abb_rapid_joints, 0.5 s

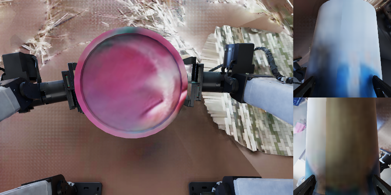R joints -1 90 44 -6 -77 88, 305 -72 154, 15 97 -18, -78 1 -63, 93. L joints 13 82 42 -25 73 -78, 291 134 151, 34 -90 -27, 80 13 58, 93. Camera 56 -2 555, 43 0 -90, 0 -100 0
T_ROB_R: MoveAbsJ [-1.2,90.4,43.9,-6.2,-77.3,88.3], vmax, fine, tool0;
T_ROB_R: g_MoveTo 93.2;
T_ROB_L: MoveAbsJ [13.3,82.2,41.9,-25.1,73.0,-78.4], vmax, fine, tool0;
T_ROB_L: g_MoveTo 93.2;

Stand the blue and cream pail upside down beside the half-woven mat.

T_ROB_R: MoveAbsJ [-1.3,92.0,27.3,29.6,-83.0,75.5], vmax, fine, tool0;
T_ROB_L: MoveAbsJ [10.6,83.5,25.5,8.5,82.8,-66.2], vmax, fine, tool0;
